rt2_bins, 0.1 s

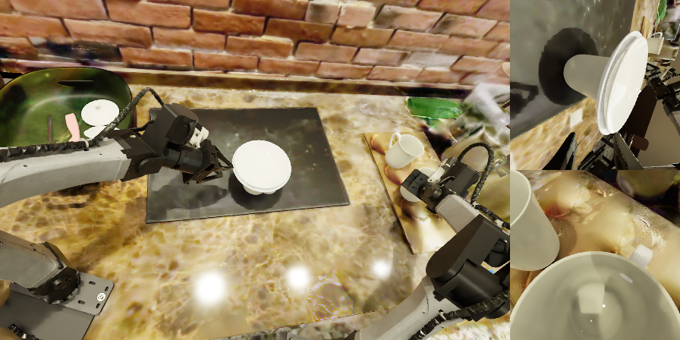R 537 -538 64, 68 -28 -68, -39 -92 -1, 81. L 330 57 142, 37 -71 -60, 30 -52 80, 37. Camera 2 -4 710, 53 -2 -85, 25 -95 18

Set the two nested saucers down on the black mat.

0 128 128 128 128 128 128 148 129 127 127 128 128 129 157
